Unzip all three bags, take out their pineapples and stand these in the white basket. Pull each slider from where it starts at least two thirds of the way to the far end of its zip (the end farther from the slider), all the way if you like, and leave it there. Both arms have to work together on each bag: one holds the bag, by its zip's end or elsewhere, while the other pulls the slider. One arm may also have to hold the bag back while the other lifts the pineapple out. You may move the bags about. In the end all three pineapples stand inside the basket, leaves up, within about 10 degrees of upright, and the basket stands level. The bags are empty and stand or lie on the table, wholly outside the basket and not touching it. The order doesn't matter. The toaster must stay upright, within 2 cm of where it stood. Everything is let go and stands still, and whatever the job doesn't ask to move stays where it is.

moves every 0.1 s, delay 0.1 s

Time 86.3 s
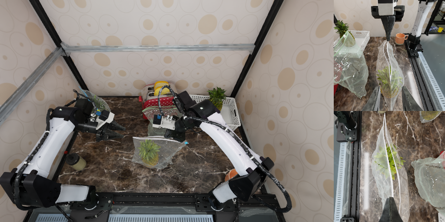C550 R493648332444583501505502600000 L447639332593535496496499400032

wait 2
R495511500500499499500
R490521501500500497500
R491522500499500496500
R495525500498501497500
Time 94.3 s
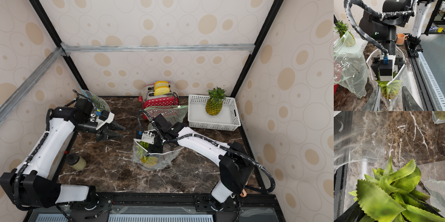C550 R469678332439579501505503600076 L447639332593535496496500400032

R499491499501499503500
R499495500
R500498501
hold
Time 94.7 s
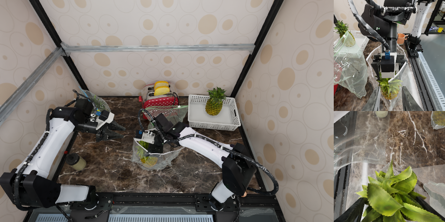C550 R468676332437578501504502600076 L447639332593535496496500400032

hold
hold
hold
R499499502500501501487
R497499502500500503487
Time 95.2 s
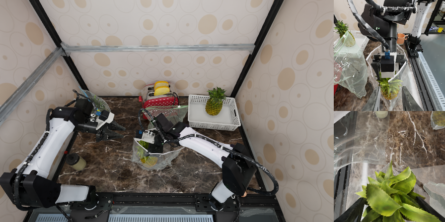C550 R468676332436577501504502600073 L447639332593535496496500400032

R495499502500500505475
R493500502500500506482
R495501501500500505470
R497501500499501503479
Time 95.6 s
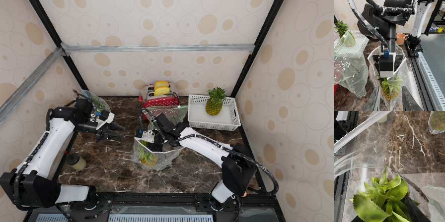C550 R467675333433574501503501600041 L447639332593535496496500400032

R499501500499501501489
R500502501499501500495
R500502501500501500495
hold
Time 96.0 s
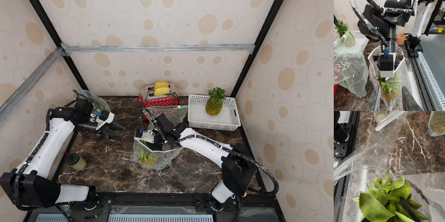C550 R466675333432573501503502600029 L447639332593535496496500400032

R500502500500501500471
hold
hold
hold
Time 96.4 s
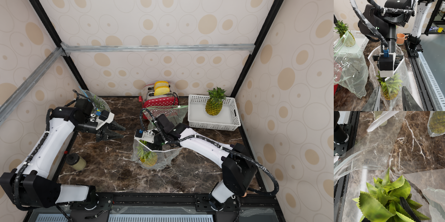C550 R466675333431572501504502600029 L447639332593535496496500400032

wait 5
R501491500
R501481500
R511470500500501499490 L510504503500500499495
R520461500500502500490 L520508505500500498495
R520464501 L520508505
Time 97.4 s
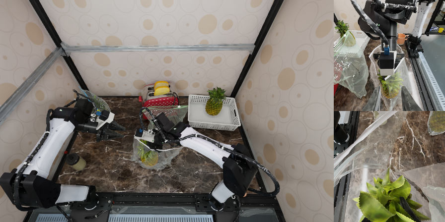C550 R468673333433574501505503600029 L448640332594535496496499400030

R524461501 L522507507
R526461499501500502490 L523507511502499498500
R523466497 L521508510
R524463495501499502490 L519513510503499499500
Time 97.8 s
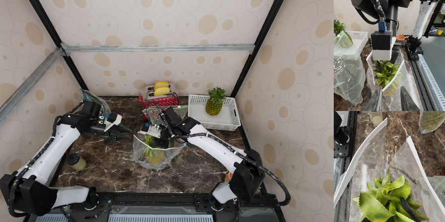C550 R476664334433574505510502599029 L455644332594533494495497400028

R525461493500498502490 L517517510504498500500
R522465494500498502490 L514517508504498500500
R518459494500500503490 L514519509505498501495
R514455492500502503490 L514521510506497501495
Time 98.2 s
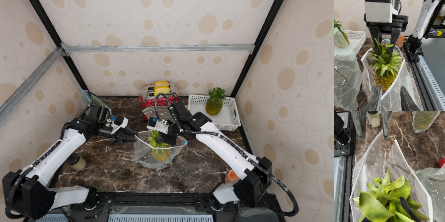C550 R484656334434574508513502599029 L459650332595531492494495400027

R509459493500502503490 L512518509505497502500
R506456494500506502490 L508509509506497502500
R504454495499509501490 L505500510507497501500
R502458497499510501490 L503500508506498502500
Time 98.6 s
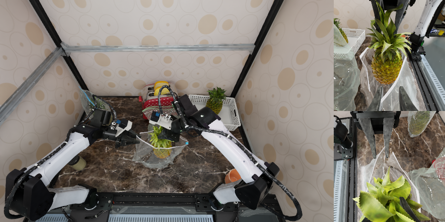C550 R487644334433573512517500598029 L462655333595531493494495400024

R500458498498511500490 L503501506505498502500
R499463499496513499490 L502501505504498502500
R499468499496512498490 L502501505504498502500
R501466498497513499490 L501502505504498502500
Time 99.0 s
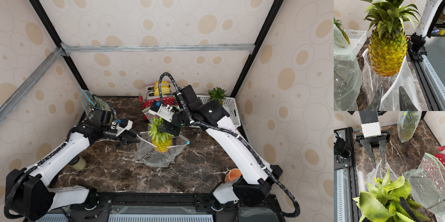C550 R487629334433571521528498596029 L463655333595531494495496400024

R503465498497514500490 L501502504503499502500
R502468498497512500490 L500502503
R505467497498512503490
R508470496499512505490
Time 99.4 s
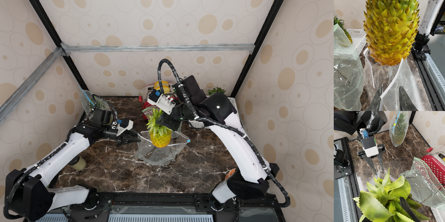C550 R487616334434569530540498592029 L463655335594533497497499400024

R509472496500512506490
R505479497501509505490
R504479497502508505490
R503479497503507505490
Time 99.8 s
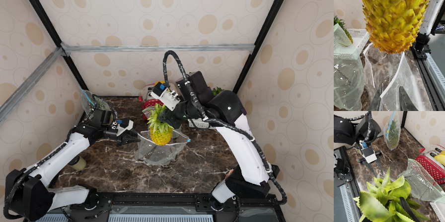C550 R489609333435567536549500587029 L463655335594533497497500400024

R504476497504506505490
R503477498504506505490
R502482500503505504490
R499487501502504503490
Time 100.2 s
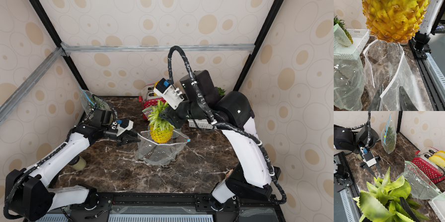C550 R491603331434562542554500584028 L463655335594533497496500400024

R498490502501504503490
R498489502502504503490
R498487501502503503490
R498489502502503503490 L501498500
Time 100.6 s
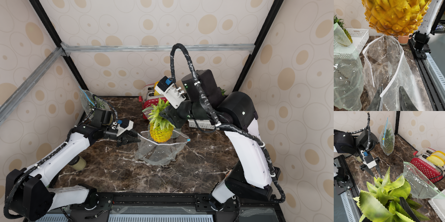C550 R492601330434561545557500582028 L463656335594533496496499400024

R497492503502502502490 L501498500
R496497502 L500498500
R496496502 L500498500
R496496502
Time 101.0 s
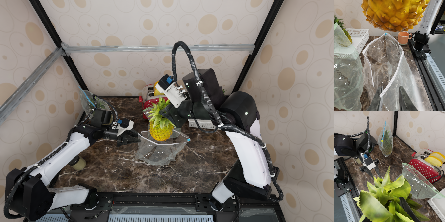C550 R492600330435560546558500581028 L463656334594533496496499400024

R496496502
R496496502
R497496502
R498496502
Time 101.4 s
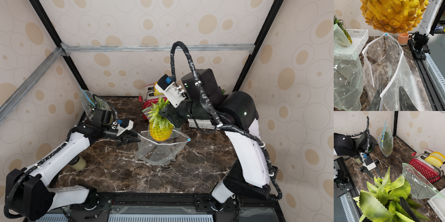C550 R491599330435560547558500581028 L463655334594533496496499400024

R499497501
R499498501
R499498501
R499498501
R499498501
R499498501
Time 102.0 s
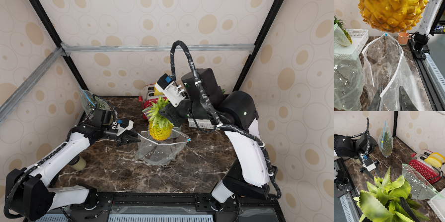C550 R491599331435559547558500581028 L463655334594533496496499400024

hold
hold
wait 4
R513501509499505500490 L495500500
R525500517499510499490 L490500500
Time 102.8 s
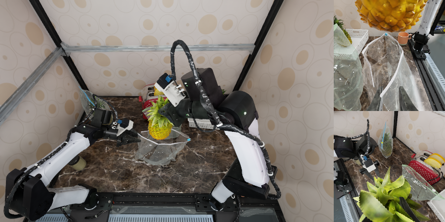C550 R491599331434559547558500581028 L463655334594533496496499400024

R534501523499513499490 L486500499
R540501523499514498490 L483501500
R541505521498514497490 L483502498
R541505517498513498490 L484503497
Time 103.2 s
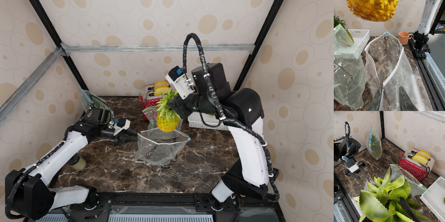C550 R501597339442558557570500571028 L459654335595532497496500400024

R540506516498512498490 L489503496499501500518
R541506515498511498490 L493503497499501500518
R540504514499511498490 L496502497499501500510
R539504515499511498490 L496501499499501500517
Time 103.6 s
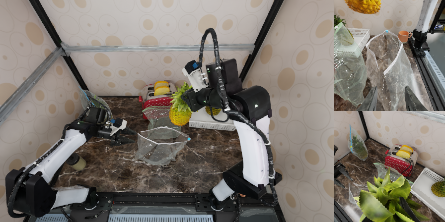C550 R514598348454559566582500557028 L456655335594533496496500400041

R537504515499511498490 L496501501499500500517
R536504516499511499490 L496501501499500500509
R536504518499511499490 L496502500498500500517
R535504521499511499490 L496501500498500499517
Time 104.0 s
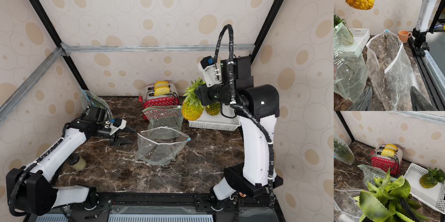C550 R527598354465559573590499543028 L455655335594533496496501400061

R534504523499511499490 L496501501499500499509
R534503523500511499490 L496501501499500499517
R535502522501511500490 L496501501499500500517
R535500520502511500490 L496501500499500500509
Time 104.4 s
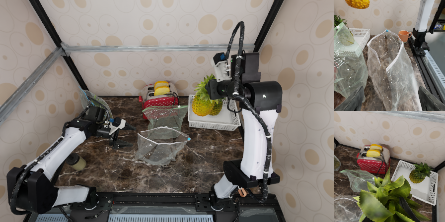C550 R540600361477560577596500529028 L455655336594533496496500400086

R536500522503512500490 L497501500
R536502525502513500490 L497501499
R536503526502513500490 L498501499
R537504527501514500490 L498501499
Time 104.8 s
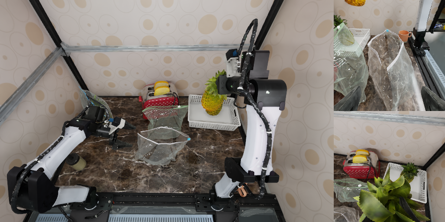C550 R551599367488557581599499515028 L454654336594533496496501400090

R539502526502515500490 L499502499
R539500524503515500490 L499501499
R540501524503517499490
R540503524503518499490
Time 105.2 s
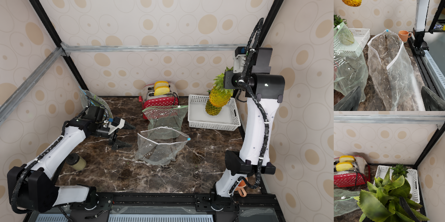C550 R563601375500557582600499501028 L454654336594533496496500400090

R536503523502517499490
R536510523500515500490
R536517523498514500490
R533520520497512500490
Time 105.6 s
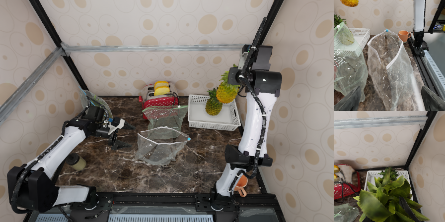C550 R573603383512556582599498486028 L454654336594532496496500400090

R529526519495509501490
R527533520493507501490
R526539521492505502490
R525543520491505502490
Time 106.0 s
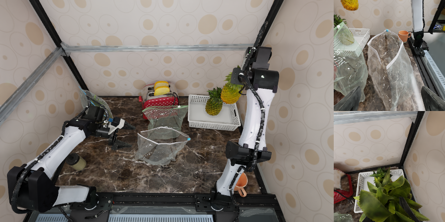C550 R581611389519560578598498478028 L454654336594532496496500400090

R522544519490504502490
R520543519490504502490
R516533514492503502490
R516535511494503502490
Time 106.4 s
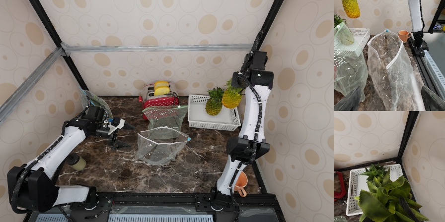C550 R587624395520567571597498475028 L454654336594532496496500400090

R517536508495503501490
R519539508496504501490
R515522504499503501490
R514516503503503499490
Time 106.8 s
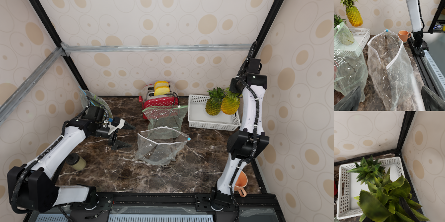C550 R591639399520575564596498472028 L454654336594532496496500400090

R513518502504503499490
R513525500503503499490
R511514499504503499490
R510504499506503499490
